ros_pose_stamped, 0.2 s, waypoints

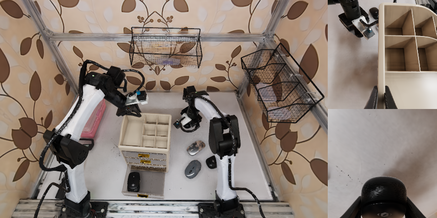R 438 -190 67, 13 7 -99, 78 60 14, 60. L 334 64 278, -5 -63 -77, -100 8 0, 9. Camera -129 -58 883, 63 1 -78, 1 -100 -1
right_pose: {position: {x: 0.4380, y: -0.1895, z: 0.0665}, orientation: {x: 0.442, y: 0.894, z: 0.058, w: 0.043}}
right_gripper: {position: 0.0599}
left_pose: {position: {x: 0.3336, y: 0.0635, z: 0.2783}, orientation: {x: 0.640, y: -0.691, z: 0.228, w: 0.247}}
left_gripper: {position: 0.0091}

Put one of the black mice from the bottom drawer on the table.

right_pose: {position: {x: 0.4314, y: -0.1942, z: 0.0412}, orientation: {x: 0.447, y: 0.894, z: 0.023, w: 0.016}}
right_gripper: {position: 0.0542}
left_pose: {position: {x: 0.3337, y: 0.0635, z: 0.2783}, orientation: {x: 0.640, y: -0.691, z: 0.229, w: 0.246}}
left_gripper: {position: 0.0028}
